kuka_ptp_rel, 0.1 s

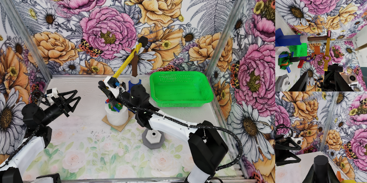R joints 44 95 67 36 -14 -11, 344 91 343, 51 85 12, 82 -53 23, 19. L joints 8 65 31 42 52 -93, 338 217 285, 71 -70 8, -9 3 100, 46. Camera -145 -50 876, 65 -1 -76, -2 -100 0

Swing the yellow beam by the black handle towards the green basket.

R: GRIP(0.0)
L: PTP_REL {A1 -0.01, A2 -0.07, A3 -0.12, A4 0.03, A5 -0.01, A6 0.00}
L: GRIP(47.7)
